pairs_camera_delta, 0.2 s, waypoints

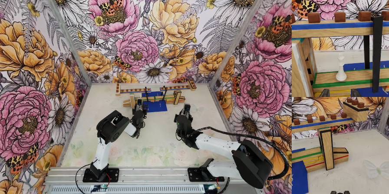R 245 90 833, 24 -60 76, 97 19 -16, 9. L -43 42 943, 1 -75 66, 100 2 1, 24. Camera 866, 1 -64 -77

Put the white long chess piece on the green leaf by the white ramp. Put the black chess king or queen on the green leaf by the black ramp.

R: position x=-6 y=-5 z=+8 rotation rx=-0.5 ry=-0.8 rz=-1.0 grip=-9 | L: position x=+0 y=+3 z=-8 rotation rx=+0.6 ry=+0.5 rz=-0.7 grip=+1
